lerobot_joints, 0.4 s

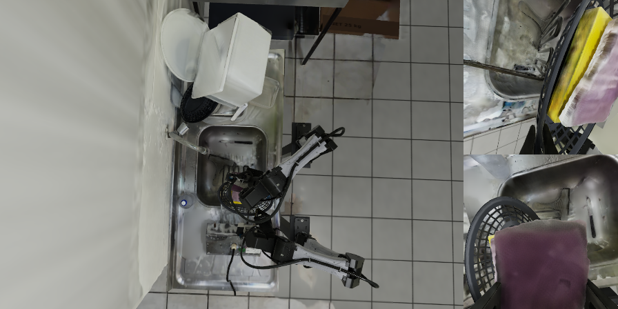R joints 42 97 104 -82 16 53, 291 -32 371, 37 -2 -93, -21 -97 -7, 70. L joints -12 65 51 -51 32 -39, 225 88 286, 24 -59 -77, 25 -73 64, 5. Camera 345 -62 1480, 0 -8 -100, -100 -4 0
{"right_j1.pos": 41.7, "right_j2.pos": 96.7, "right_j3.pos": 104.0, "right_j4.pos": -82.0, "right_j5.pos": 15.7, "right_j6.pos": 52.7, "right_grip.pos": 77, "left_j1.pos": -12.4, "left_j2.pos": 64.7, "left_j3.pos": 50.5, "left_j4.pos": -50.8, "left_j5.pos": 32.3, "left_j6.pos": -39.3, "left_grip.pos": 6}

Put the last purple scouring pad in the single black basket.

{"right_j1.pos": 47.0, "right_j2.pos": 99.8, "right_j3.pos": 105.1, "right_j4.pos": -80.3, "right_j5.pos": 15.8, "right_j6.pos": 56.7, "right_grip.pos": 72, "left_j1.pos": -12.4, "left_j2.pos": 64.7, "left_j3.pos": 50.5, "left_j4.pos": -50.8, "left_j5.pos": 32.3, "left_j6.pos": -39.3, "left_grip.pos": 0}
